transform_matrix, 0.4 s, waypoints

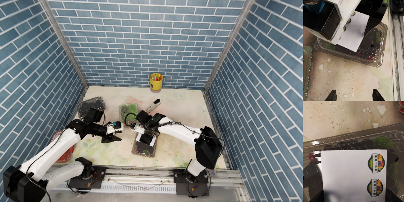R 191 -29 112, 8 23 -97, 95 -32 1, 72. L 168 123 176, 9 -73 -68, -99 -14 1, 44. Camera -135 -52 866, 64 -1 -77, 2 -100 3
right matrix: 0.304 0.949 0.085 0.191 0.921 -0.316 0.228 -0.029 0.243 0.009 -0.970 0.112; gripper: 0.072
left matrix: 0.103 -0.990 0.092 0.168 -0.670 -0.137 -0.729 0.123 0.735 0.013 -0.678 0.176; gripper: 0.044

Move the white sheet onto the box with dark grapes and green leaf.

right matrix: 0.293 0.953 0.081 0.191 0.928 -0.304 0.215 -0.026 0.229 0.012 -0.973 0.100; gripper: 0.086
left matrix: 0.104 -0.990 0.090 0.168 -0.670 -0.137 -0.729 0.123 0.735 0.015 -0.678 0.176; gripper: 0.043
